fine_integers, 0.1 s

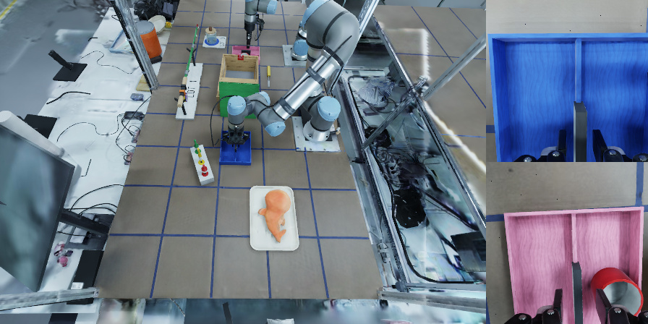R 399 -345 94, 0 0 -100, 4 100 0, 32. L 469 489 51, 1 0 -100, 100 1 1, 28. Camera 455 1131 1014, -2 -48 -87, -100 -1 3
39861,-34492,9404,598,31395,-27,3178,46946,48918,5138,22051,22327,61,2765

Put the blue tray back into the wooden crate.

39857,-34489,9402,588,31398,-39,3231,46948,48915,4815,22078,22321,61,2761
